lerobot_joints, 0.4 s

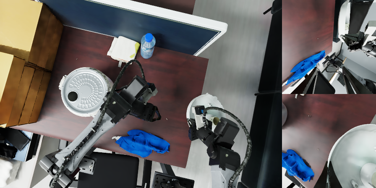R joints -8 90 65 -46 -25 -29, 346 -237 117, 34 38 -86, 47 -86 -20, 3. L joints -29 119 108 -64 46 -31, 334 -64 179, -19 -72 -67, 0 -68 73, 60. Camera 375 6 836, 6 0 -100, 22 -97 1
{"right_j1.pos": -7.9, "right_j2.pos": 90.4, "right_j3.pos": 64.7, "right_j4.pos": -46.0, "right_j5.pos": -25.3, "right_j6.pos": -29.3, "right_grip.pos": 3, "left_j1.pos": -29.2, "left_j2.pos": 119.0, "left_j3.pos": 107.8, "left_j4.pos": -63.6, "left_j5.pos": 46.1, "left_j6.pos": -31.0, "left_grip.pos": 64}

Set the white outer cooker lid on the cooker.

{"right_j1.pos": -3.1, "right_j2.pos": 87.0, "right_j3.pos": 66.4, "right_j4.pos": -40.1, "right_j5.pos": -9.7, "right_j6.pos": 2.5, "right_grip.pos": 0, "left_j1.pos": -29.4, "left_j2.pos": 131.2, "left_j3.pos": 119.1, "left_j4.pos": -68.9, "left_j5.pos": 53.6, "left_j6.pos": -43.6, "left_grip.pos": 64}
